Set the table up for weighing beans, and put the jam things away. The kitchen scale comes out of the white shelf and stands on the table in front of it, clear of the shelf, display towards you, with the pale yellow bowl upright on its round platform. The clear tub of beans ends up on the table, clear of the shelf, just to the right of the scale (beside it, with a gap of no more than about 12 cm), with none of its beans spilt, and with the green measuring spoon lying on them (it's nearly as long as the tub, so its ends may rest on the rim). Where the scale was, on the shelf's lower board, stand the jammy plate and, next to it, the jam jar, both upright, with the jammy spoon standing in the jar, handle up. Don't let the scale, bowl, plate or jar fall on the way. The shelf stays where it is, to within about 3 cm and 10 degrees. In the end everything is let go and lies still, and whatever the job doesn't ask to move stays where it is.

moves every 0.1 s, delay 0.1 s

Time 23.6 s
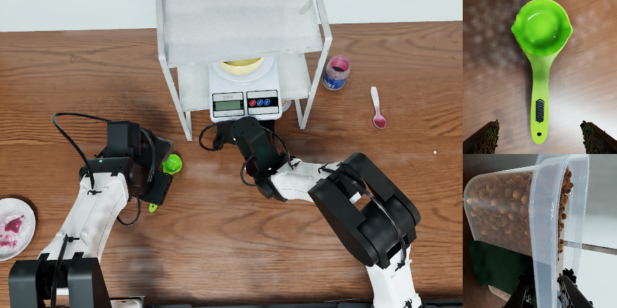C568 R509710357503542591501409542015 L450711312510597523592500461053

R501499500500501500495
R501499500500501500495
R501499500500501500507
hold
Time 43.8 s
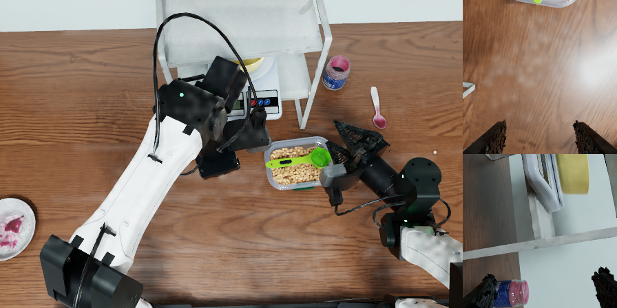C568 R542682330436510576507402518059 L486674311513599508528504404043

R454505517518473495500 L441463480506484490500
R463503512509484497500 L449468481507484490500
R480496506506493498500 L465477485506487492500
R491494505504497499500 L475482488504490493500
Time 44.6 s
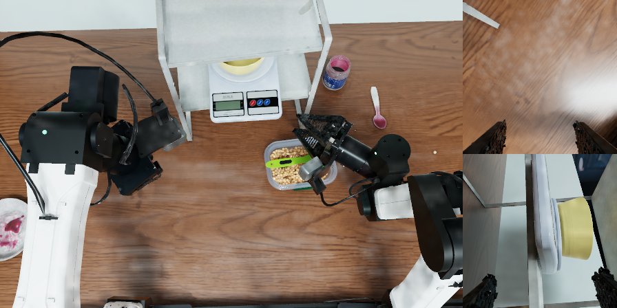C568 R527684336417500556501400501059 L459661305521596520556505417043

R500498503 L502494496
L502494496
L502494497
L501496498
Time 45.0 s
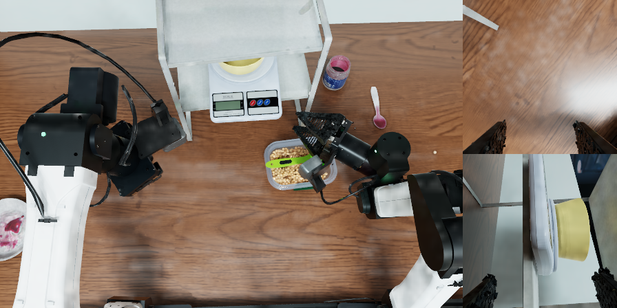C568 R526683337417499556501400499059 L460660304522595520555505417043

L500498499
hold
hold
R491500505
R483500510
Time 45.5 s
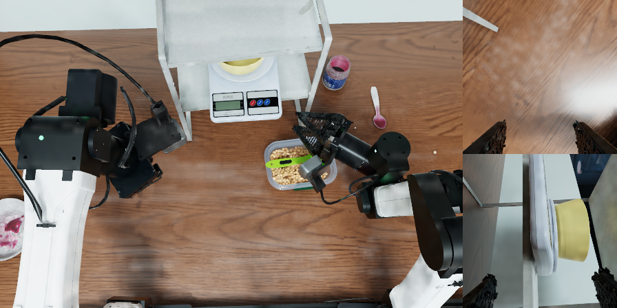C568 R526683337417499555501400499059 L460659304522595521555506417043

R478499514
R478499515
R483499515
R487499513500503500500
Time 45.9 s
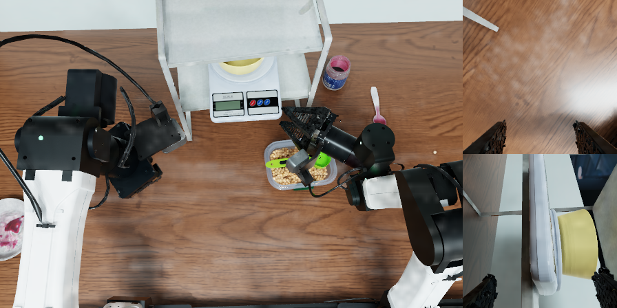C568 R518683341415499553500400499059 L460659304522595521555506417043

R489499513500503500500
R489499512500503500500
R489499511
R489500511
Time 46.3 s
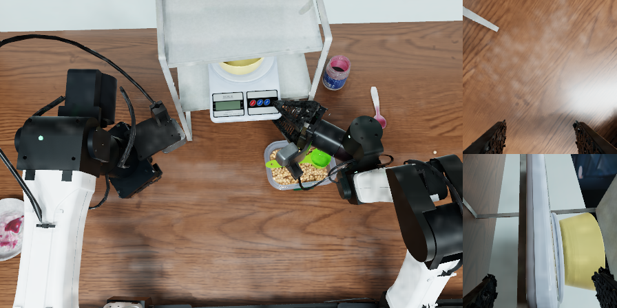C568 R514683344415500553500400499059 L460659304522595521555506417043

R489500511
R489500511
R493499508
R497500505
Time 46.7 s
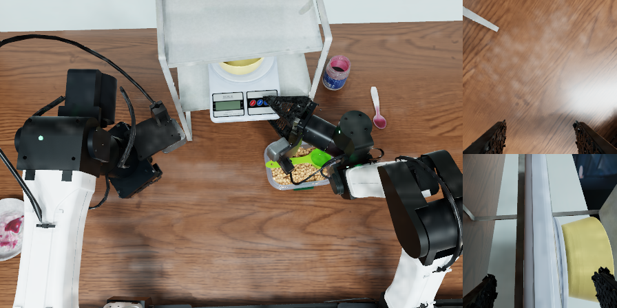C568 R510683346415500553500400499059 L460659304522595521555506417043

R500500503
R500500503
R500500502
R500500502
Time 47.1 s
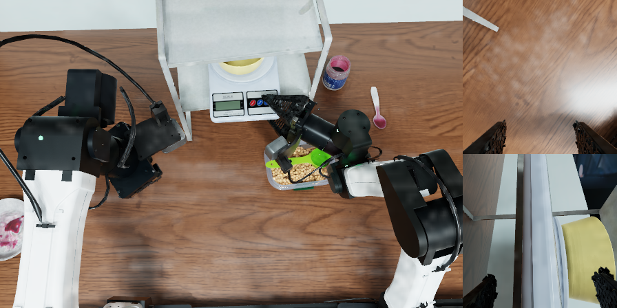C568 R510683347416500554500400499059 L460659304522595521555506417043

hold
hold
hold
hold
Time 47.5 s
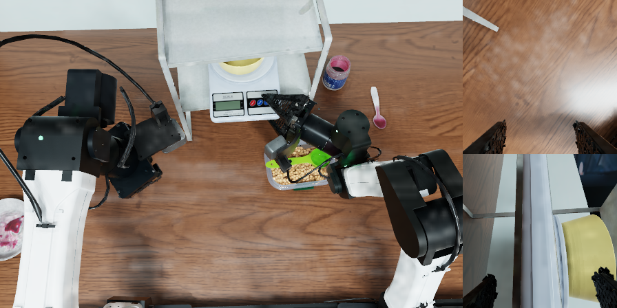C568 R510683347416500555500400499059 L460659304522595521555506417043

hold
R500500500500500500460
R500500500500500500460
R499500500500500500462
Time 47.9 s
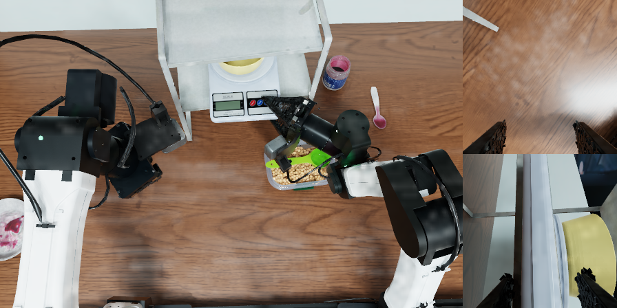C568 R510683347417500555500400499030 L460659304522595521555506417043

R499500500500500500477
R500500500500500500477
R500500500500500500477
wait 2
R499494500
R500488500
R500482500
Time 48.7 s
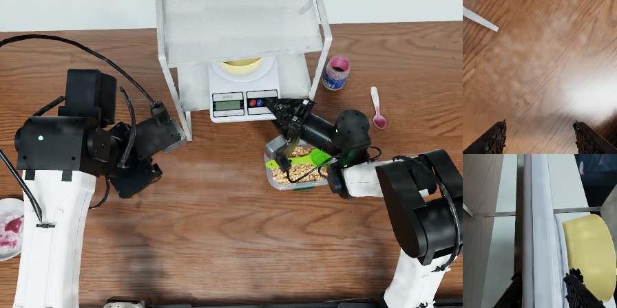C568 R510683347417500555500400499023 L460659304522595521555506417043

R500477498
R500474498
R501472498503500502490
R501474498504500502490
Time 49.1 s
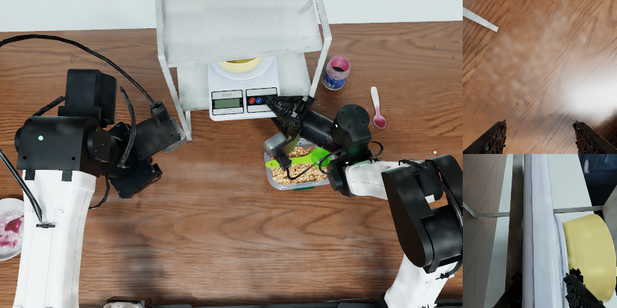C568 R510681348417503555498400503023 L460659304522595521555506417043

R501476498505499502490
R501476498505500502490
R501476498505500502490
R501476498505500502490
